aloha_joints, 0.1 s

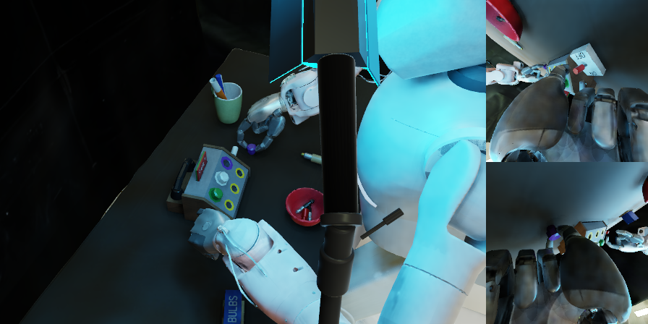R joints 74 -52 -19 89 -79 -19 -13, 470 -155 22, 6 50 -87, -99 13 0, 23, tips -40 -86 196, -37 -115 196, -20 -80 96, 0 -81 91, 19 -87 80. L joints 28 -59 42 106 -100 7 -19, 432 158 75, 7 -50 -87, 99 13 0, 38, tips -44 77 199, -42 125 199, -19 77 100, 2 78 95, 21 84 84. Camera 150 739 984, 25 -63 -73, -93 -36 0
[0.483, -1.028, 0.725, 1.850, -1.738, 0.120, -0.327, 0.39, -0.044, 0.077, 0.199, -0.042, 0.125, 0.199, -0.019, 0.077, 0.100, 0.002, 0.078, 0.095, 0.021, 0.084, 0.084, 1.287, -0.914, -0.336, 1.555, -1.373, -0.331, -0.218, 0.24, -0.040, -0.086, 0.196, -0.037, -0.115, 0.196, -0.020, -0.080, 0.096, 0.000, -0.081, 0.091, 0.019, -0.087, 0.080]

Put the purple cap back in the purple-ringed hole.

[0.483, -1.028, 0.725, 1.850, -1.738, 0.120, -0.327, 0.42, -0.044, 0.077, 0.199, -0.042, 0.124, 0.199, -0.019, 0.077, 0.100, 0.002, 0.078, 0.095, 0.021, 0.084, 0.084, 1.308, -0.935, -0.332, 1.590, -1.373, -0.312, -0.233, 0.11, -0.040, -0.085, 0.196, -0.037, -0.115, 0.196, -0.020, -0.080, 0.096, 0.000, -0.081, 0.091, 0.019, -0.087, 0.080]
